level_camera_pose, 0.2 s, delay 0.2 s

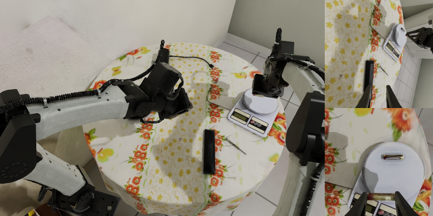R 378 613 562, 6 91 41, 97 4 -24, 41. L 78 536 428, 62 67 41, 75 -66 -6, 23. Camera 712, 0 78 62, 100 0 0
R594653390506591541597504476041 L520634357562567541575434494023

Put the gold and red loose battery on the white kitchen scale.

R604660400512585551597500477031 L520634357563566541574433494024
